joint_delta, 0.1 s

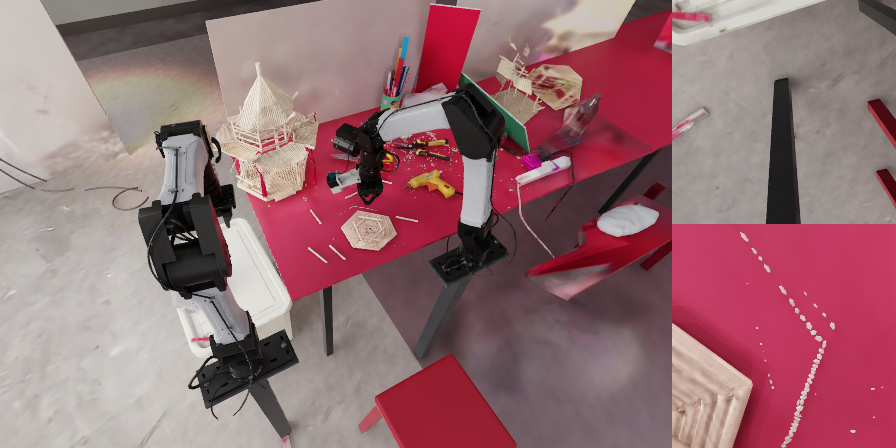R joints 29 104 70 -55 1 -37, 283 -154 50, 1 0 -100, 91 -40 1, 30. L joints -12 91 85 -84 0 1, 269 253 176, -1 0 -100, -22 -97 0, 32. Camera -323 254 836, 56 -28 -78, -46 -89 0

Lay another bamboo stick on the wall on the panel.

R462557587465497355501 L500500500500500500501
